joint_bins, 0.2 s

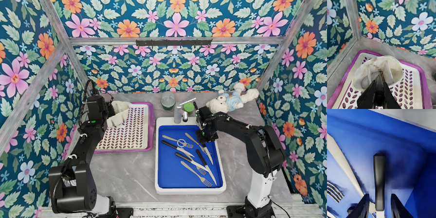R joints 24 110 76 -47 1 9, 351 -151 33, 12 4 -99, 26 -97 0, 32. L joints 6 85 62 -6 -5 -12, 454 362 221, 85 17 -49, 26 -95 14, 10. Camera -109 70 892, 63 0 -78, -1 -100 -1

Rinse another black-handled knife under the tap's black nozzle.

128 128 127 129 128 128 87 128 130 126 132 128 128 0
